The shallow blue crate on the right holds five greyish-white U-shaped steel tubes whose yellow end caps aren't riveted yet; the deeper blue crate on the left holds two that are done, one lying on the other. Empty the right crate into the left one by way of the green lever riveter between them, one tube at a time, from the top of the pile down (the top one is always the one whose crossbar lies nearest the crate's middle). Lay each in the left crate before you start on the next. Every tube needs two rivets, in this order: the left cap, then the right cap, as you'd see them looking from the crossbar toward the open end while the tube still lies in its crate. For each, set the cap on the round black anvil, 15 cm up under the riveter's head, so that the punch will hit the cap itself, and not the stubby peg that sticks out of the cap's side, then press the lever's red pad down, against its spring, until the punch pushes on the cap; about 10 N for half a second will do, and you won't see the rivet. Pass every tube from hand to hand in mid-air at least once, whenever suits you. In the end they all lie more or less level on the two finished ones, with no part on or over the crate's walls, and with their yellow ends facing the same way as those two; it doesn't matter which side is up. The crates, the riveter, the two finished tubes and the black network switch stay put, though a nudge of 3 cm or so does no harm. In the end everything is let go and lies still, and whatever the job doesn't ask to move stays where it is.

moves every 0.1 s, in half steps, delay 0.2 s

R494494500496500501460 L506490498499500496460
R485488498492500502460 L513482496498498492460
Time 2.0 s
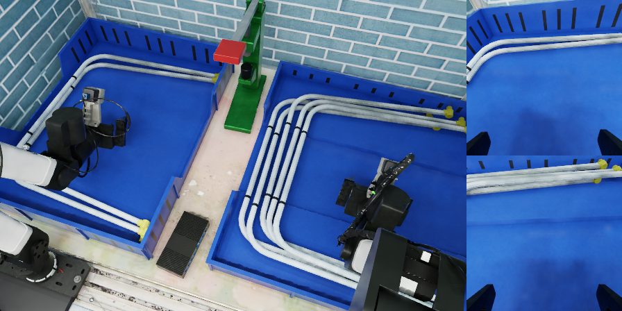C558 R575686348533546583593500463094 L413681397511544589598512482094

R468468498483500507460 L530464488493494477460
R454446502478500509477 L544444488491490463460
R443432499469502514486 L557426486486484454460
R433442486455504518500 L556422485480480450474
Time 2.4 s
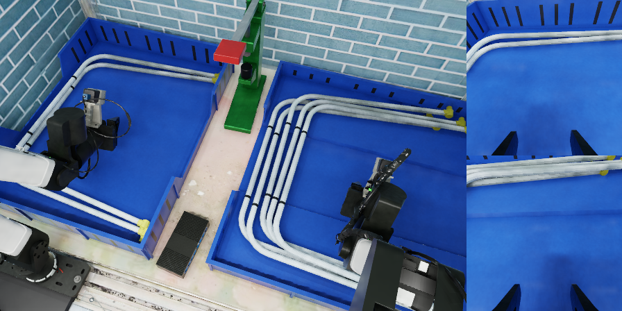C558 R573687347531550581593500464046 L414681396512547588598510482046

R432474469446506521500 L552430477475478453491
R434496458441508521500 L544440474472476458500
R449514451447508517500 L532456475475478466500
R452518454450508516500 L533452477476478470500
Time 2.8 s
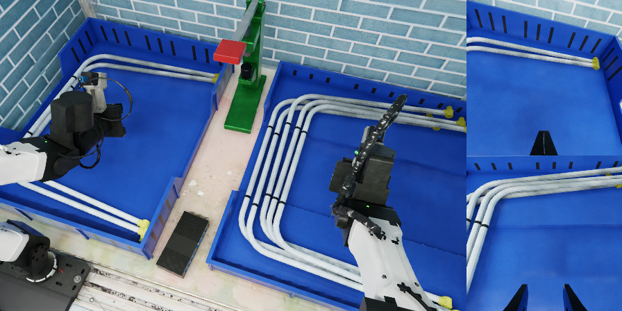C558 R561670352525562575595502467032 L427666393521548585597482486000

R454522460454508512500 L533444479480478469500
R452520469456508512500 L538432482483478467500
R451520471458506513500 L539424484487478466500
R454518473460508513500 L539422484487478466500
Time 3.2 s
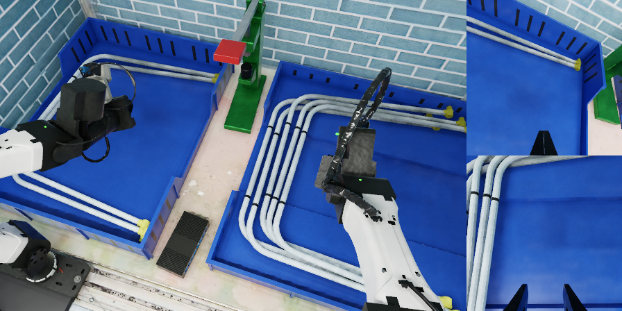C558 R553671349520576561594502467032 L434661390524554581594468494000

R451518471462506512500 L541420485487478466500
R466514473471506507500 L522444491491482478500
R466514473471506507500 L523450493489482478500
R465512475469506508500 L527454494489482478500
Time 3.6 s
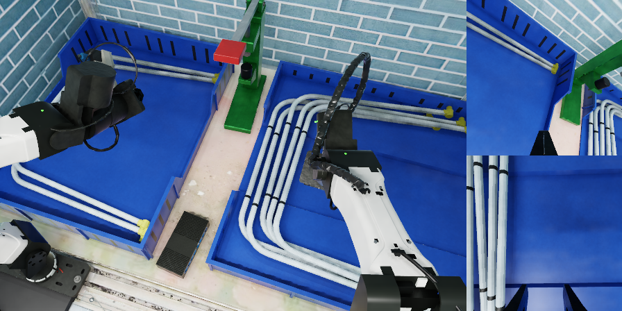C558 R545673348515587546594502466032 L443648388529554579587451501000

R454512481466504511500 L546436494489482472500
R462510480473502508500 L535444497495484477500
R461512475470502512500 L531444499495484477500
R455512470468502512500 L533444498495484477500
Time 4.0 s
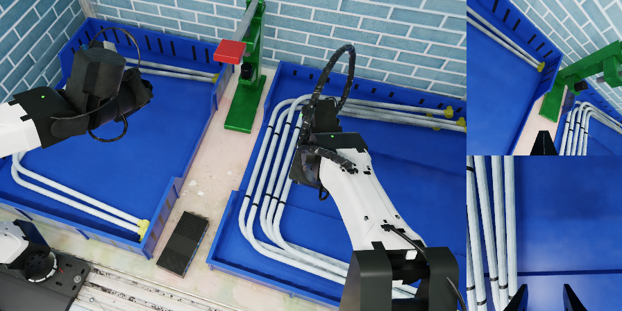C558 R538675347512593534594500465032 L451639386532554578579439509000

R446512475464502513500 L546430500495484472500
R456512474469502510500 L534440502497486476500
R461512470469502510500 L532442502497484476500
R465510469469502510500 L537442503496484474500
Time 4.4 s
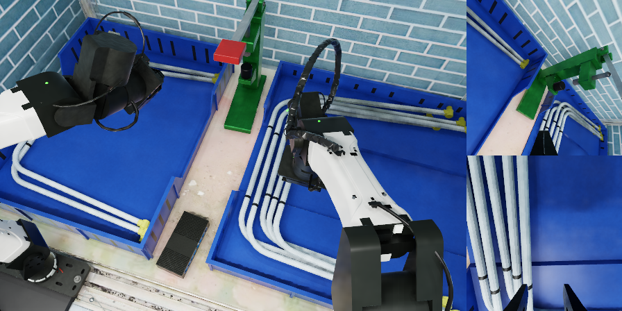C558 R533676346508597525594501465032 L457632386535552578571431514000

R460508473468502510500 L551432503497484470500
R469506474473502508500 L534446502497486476500
R476506470477502507500 L532446502497486476500
R482504468479502507500 L537444503496486474500
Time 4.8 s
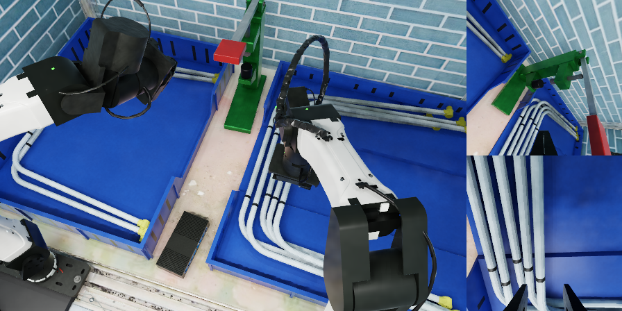C558 R527678346504599513593501464032 L466623386540548578559421518000

R481502472480500504500 L547438504495486472500
R483502478482500503500 L553438502494488473500
R487504479486500502500 L549444501492488475500
R493502477486500502500 L542454499493490479500
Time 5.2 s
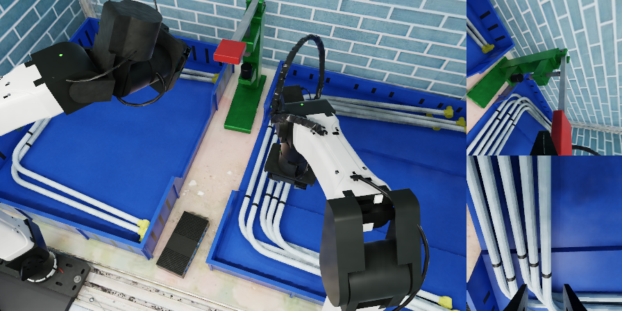C558 R525678345502600509593501464032 L473616386543545579549415522000

R495500478488500502500 L535466497493490483500
R495502478488500502500 L529476497494492487500
R496502480490500501500 L525480499494492489500
R497502482490500501500 L520482498498494492500
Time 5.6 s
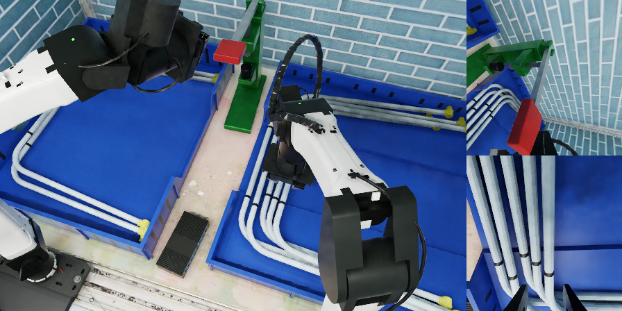C558 R524678345502600507593501464032 L483608386546542578537411526000

R498500486494500500500 L513484500498494494500
R498500492 L510484499501494496500
L511484501501494496500
L513484500
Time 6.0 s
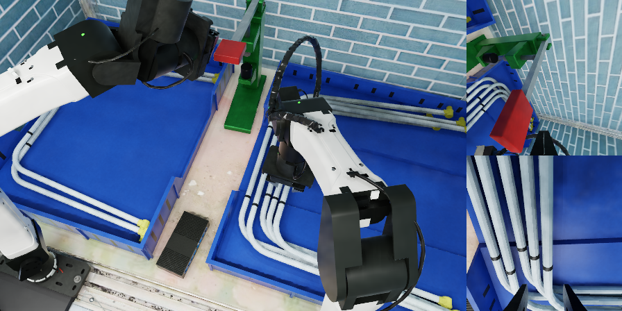C558 R524678343501600503593500464032 L486607386547542577533410529000

L515486500501496496500
L513486500
L506488500
L503486501
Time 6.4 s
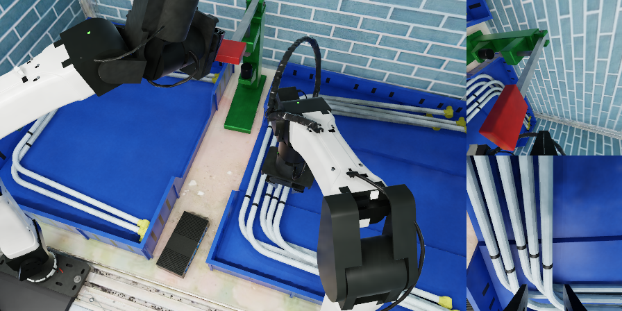C558 R523678342501600503593500464032 L489606385548542577531410529000

L496488501
L496488501
L496488501
L496488501
L498490501
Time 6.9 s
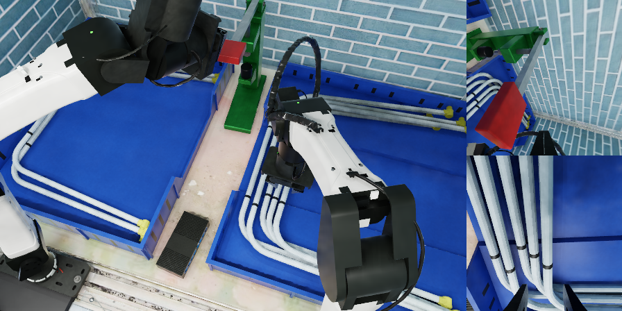C558 R523678342501600503593500464032 L490606385548542577531410530000

L498496501
hold
hold
hold
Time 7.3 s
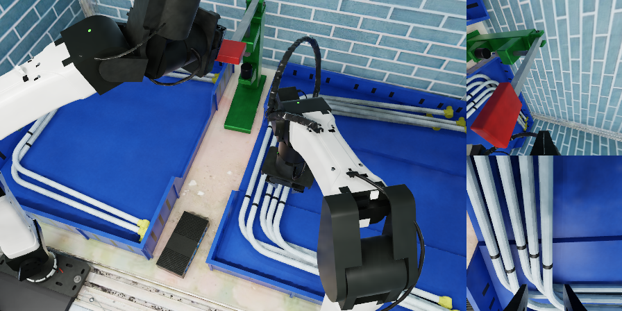C558 R523678342501600503593500464032 L490604385547540578530409529000

hold
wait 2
R503506497498500501517
R508512493496498501517
R513522488494498502509
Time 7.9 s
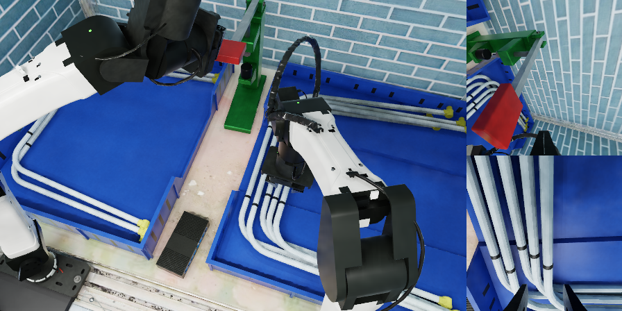C558 R523678342501600503593500464032 L489605385547540579530409529000

R515530483494498502500
R517534480492496500500
R514526485494498502500
R510522493
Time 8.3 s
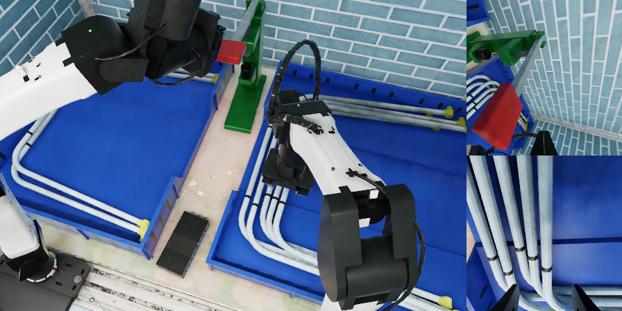C558 R524681341501600502593500464048 L489605385547541579530409529000

R508524493
R508528493494496502500
R508524493494496500500
R506526494494498500500
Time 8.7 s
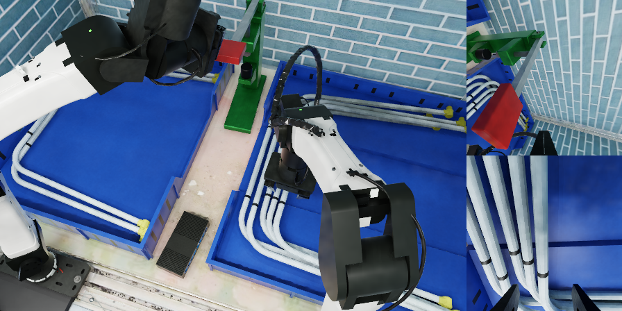C558 R525683341500600502593500464048 L489605385547541579530409529000

R506524494
R506522492
R507518489
R507516487
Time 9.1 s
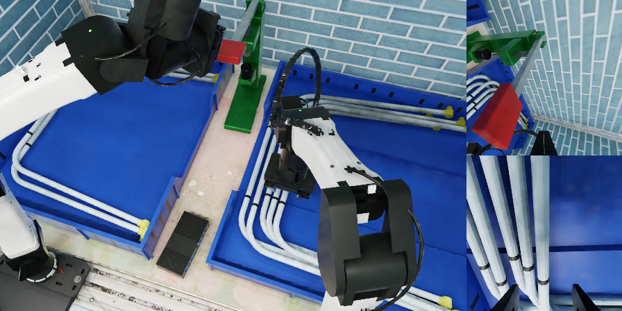C558 R525685342500600502593500464048 L489605385547541579530409529000

R507514487
R507514487494498500500
R507514487494498500500
R507512489
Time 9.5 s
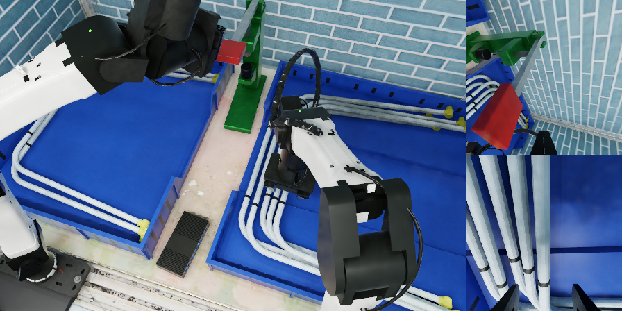C558 R525685342500600502593500465048 L489605385547541579530409529000

R504508492
R501504497
hold
hold
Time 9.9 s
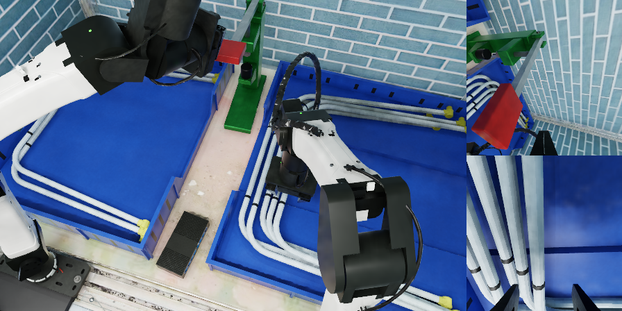C558 R526687341501600499594499465048 L489605385547541579530409529000

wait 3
R504504499
R506510498503502501500
R505518496
R504522499
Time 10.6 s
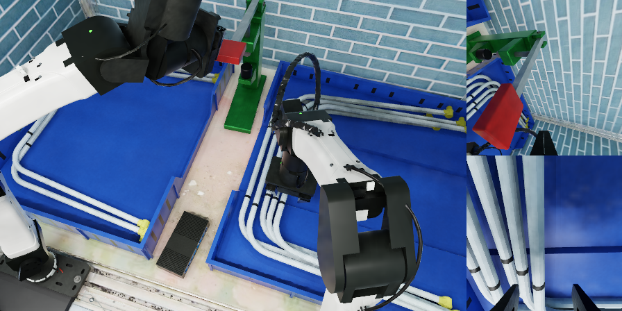C558 R526687341500600499594499465048 L489605385547541578530409529000

R501518504
R500516508
R500516508
R500510506
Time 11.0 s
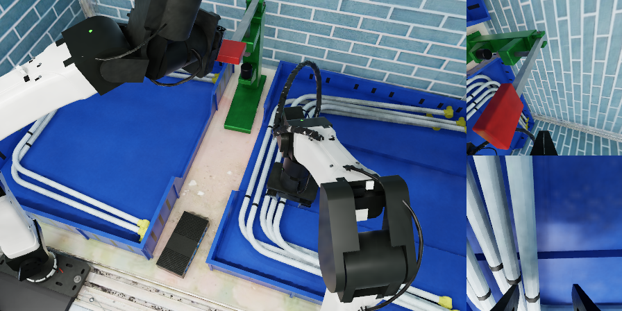C558 R526691339500600499594500465048 L490605385547541578530409529000

R499506504
R499504504500500500471
R499504503500500500471
R499502503500500500484
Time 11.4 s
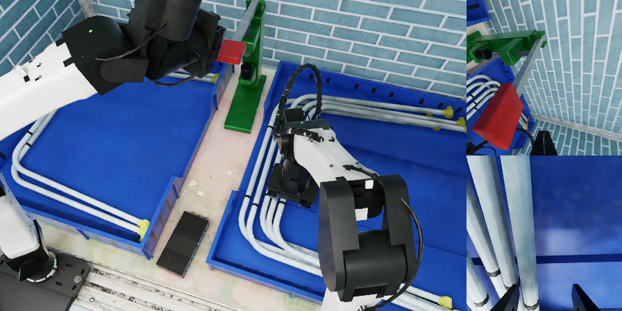C558 R527692340500600499593500465048 L490605385547541578530409529000

hold
hold
hold
hold
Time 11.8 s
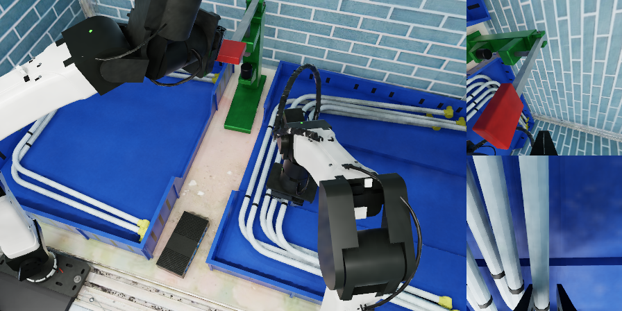C558 R526693340498600500593502465020 L490605385547541578530409529000

hold
R502500499501500497509
R503502501501500497509
R502508499500500500505
R500514500
R498516501
R498512501
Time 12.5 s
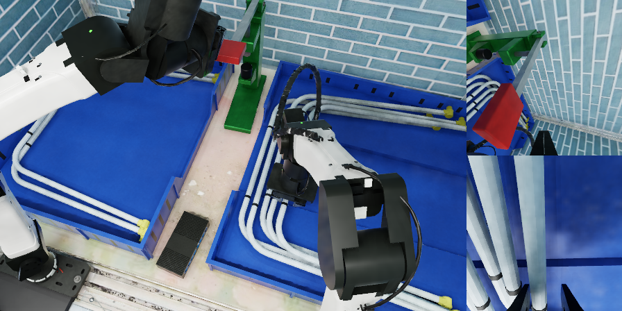C558 R526693340499600500594500465028 L490605385547541578530409529000

R498506501
hold
hold
hold
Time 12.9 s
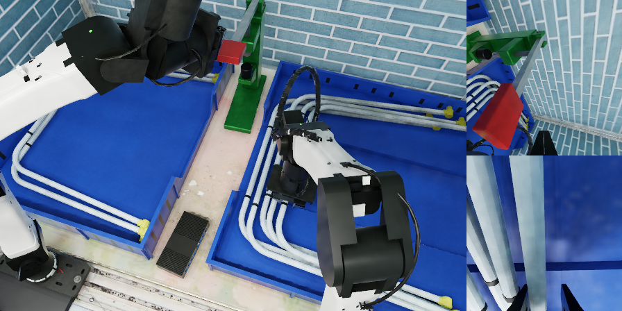C558 R526694340499600499594500465028 L490605385547541578530409529000

hold
hold
hold
hold
